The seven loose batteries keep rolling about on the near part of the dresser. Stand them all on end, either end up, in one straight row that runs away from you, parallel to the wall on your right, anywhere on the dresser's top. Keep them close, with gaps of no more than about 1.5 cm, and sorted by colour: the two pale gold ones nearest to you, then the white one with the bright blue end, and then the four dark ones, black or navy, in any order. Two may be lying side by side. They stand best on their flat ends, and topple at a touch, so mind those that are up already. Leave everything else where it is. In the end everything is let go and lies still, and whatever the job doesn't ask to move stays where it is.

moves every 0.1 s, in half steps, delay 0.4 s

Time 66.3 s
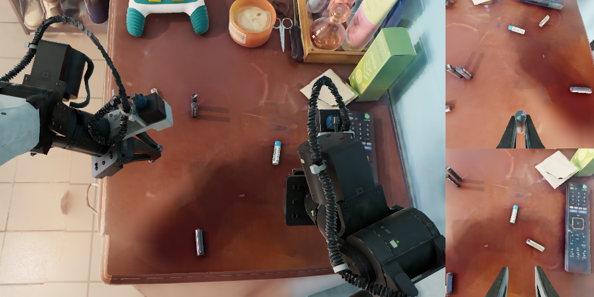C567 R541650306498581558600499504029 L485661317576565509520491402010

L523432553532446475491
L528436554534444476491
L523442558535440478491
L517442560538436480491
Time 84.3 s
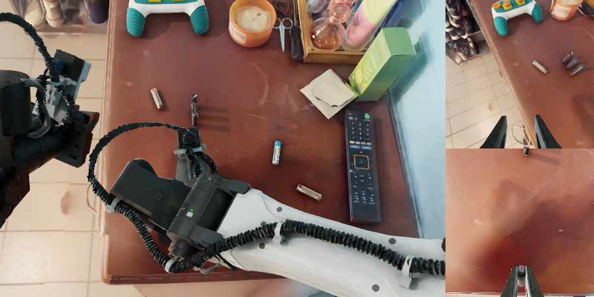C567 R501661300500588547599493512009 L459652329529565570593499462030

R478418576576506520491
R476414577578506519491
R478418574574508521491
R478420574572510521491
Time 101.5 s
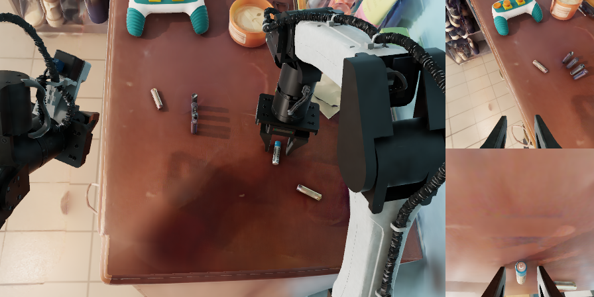C567 R537681329495595469598499482023 L459652329529565570593499462030

R504500499499500498491
R504484499503500497491
R504468501505500496491
R504460501515500495491
R503452501525498492491
R499440498539498490491
R499430492546500485491
R492426488551500484491
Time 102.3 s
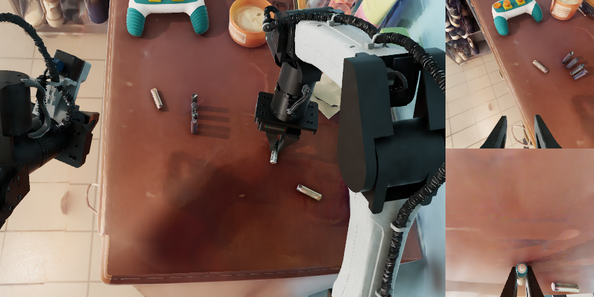C567 R536681330494596471598500482010 L459652329529565570593499462030

R489428491554500485491
R487434494556502484491
R488436495556504484491
R487438498556506484491
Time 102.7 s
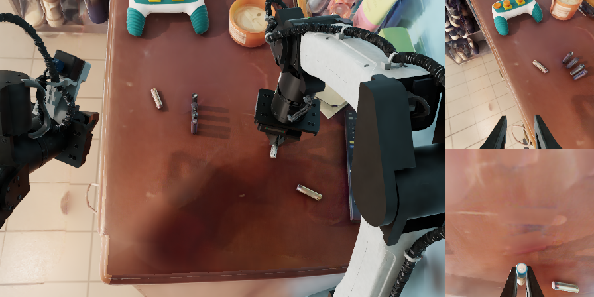C567 R535675331496599490599502483010 L459652329529565570593499462030

R485438500558506486491
R485438500561506487491
R484438501561506487491
R482436504563506488491
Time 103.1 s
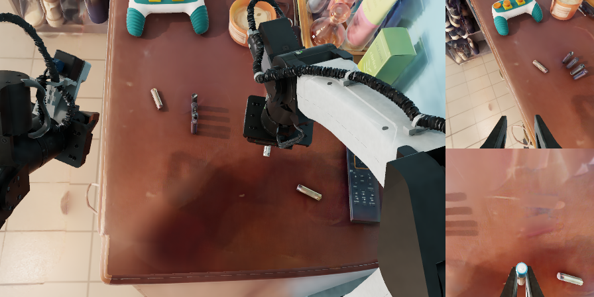C567 R531668329500599516599502487010 L459652329529565570593499462030

R481436506566508489491
R483436505567508491491
R482434508567508493491
R480432511570508496491
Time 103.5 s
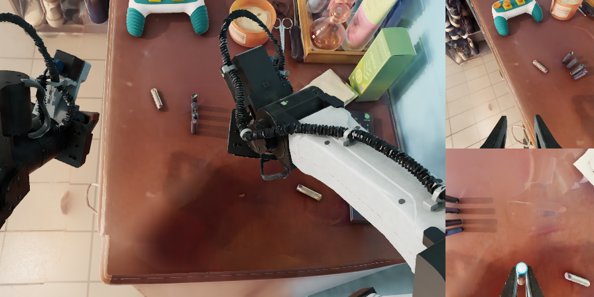C567 R525662327503591541600500492010 L459652329529565570593499462030

R478430511571508498491
R478430509571506500491
R476426510572504502491
R474428510569502505491
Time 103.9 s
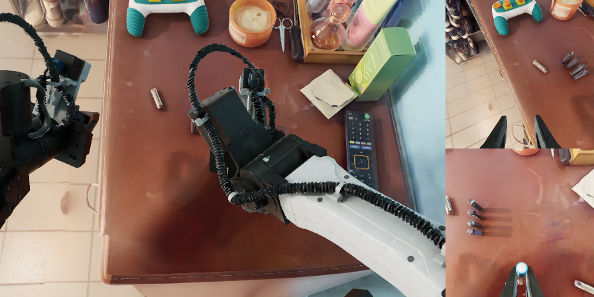C567 R519658325504577564600498496010 L459652329529565570593499462030

R470432512565500506491
R469450514555502508491
R468474512545502504491
R474498510533504504491
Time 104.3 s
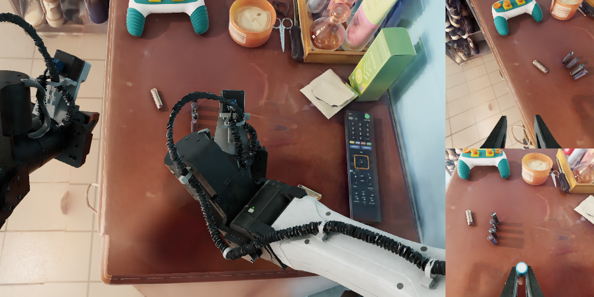C567 R512655324502557582600496501010 L459652329529565570593499462030

R478510509525506505491
R483508512519508507491
R485508511515508508491
R491504511513508506491
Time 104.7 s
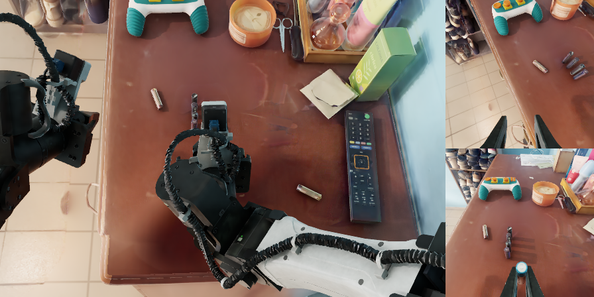C567 R506655326497539592600497505010 L459652329529565570593499462030

R492504513513508506491
R494502513512508505491
R494502514510506505491
R497498516510508505491
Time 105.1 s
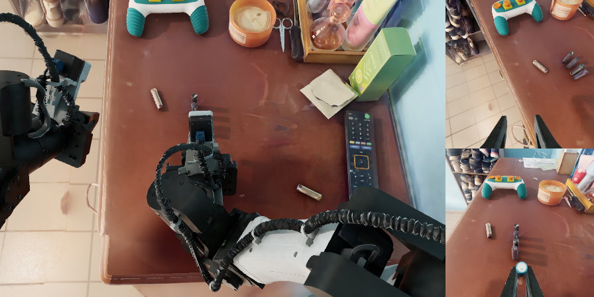C567 R502661327496534594600497505010 L459652329529565570593499462030

R497496518510506505491
R497494516509506503491
R497492516510506505491
R499486515508506506491
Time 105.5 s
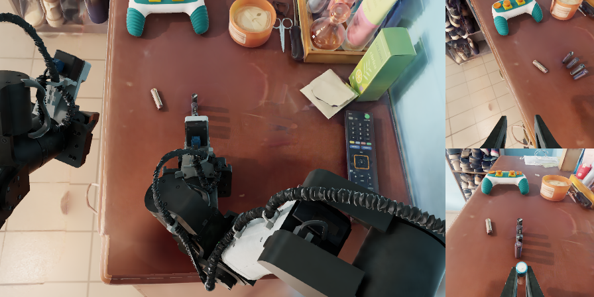C567 R501666328496534594600497505010 L459652329529565570593499462030

R499486515508506504491
R499486515508506504491
R498490513507506502491
R500492513505504503491
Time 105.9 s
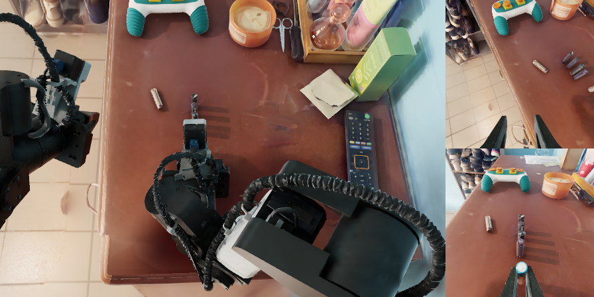C567 R500669329496533594600497505010 L459652329529565570593499462030

R499488511505506503491
R499488511505504503491
R499490509505504503491
R499490511505504503491
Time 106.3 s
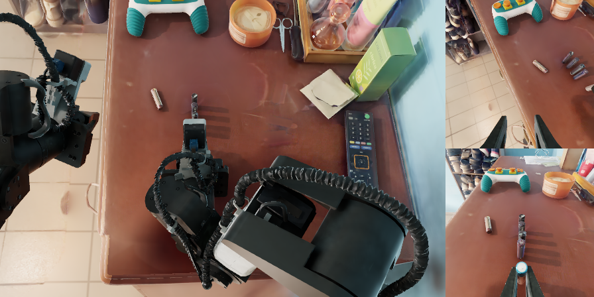C567 R500670330496532595600498505010 L459652329529565570593499462030

R501488508505504503491
R501486508505504503491
R499486509505504503491
R500488506
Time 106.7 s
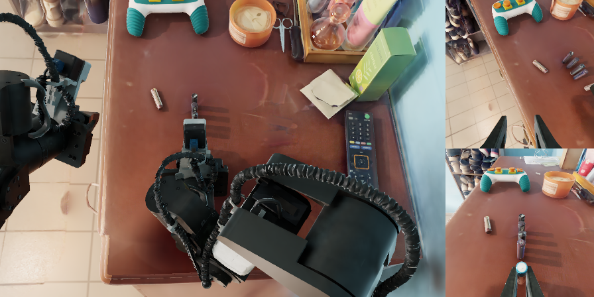C567 R500671330496532595600498504010 L459652329529565570593499462030

R500488506
R502492506
R505494503
R505496503
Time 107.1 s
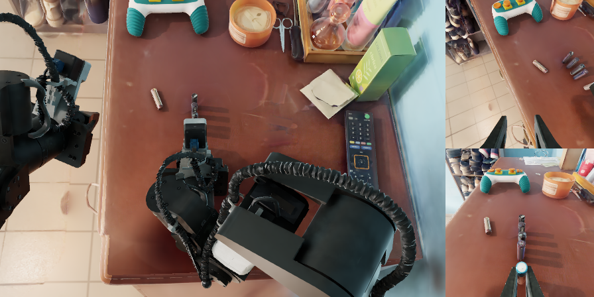C567 R500671330496531595600499504010 L459652329529565570593499462030

R504496501
R504498501
R502498499
hold
